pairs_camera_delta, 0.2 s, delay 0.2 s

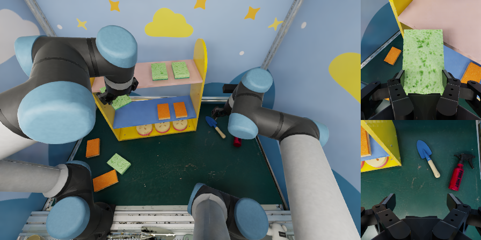R 209 -9 668, -2 36 93, 100 2 2, 85. L -233 -85 542, -39 22 89, 73 -52 45, 57. Camera 800, 2 -63 -78

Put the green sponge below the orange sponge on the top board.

R: position x=+0 y=+0 z=+0 rotation rx=-0.1 ry=+0.0 rz=+0.0 grip=+1 | L: position x=-41 y=-90 z=+37 rotation rx=-4.3 ry=+16.6 rz=+15.9 grip=-40
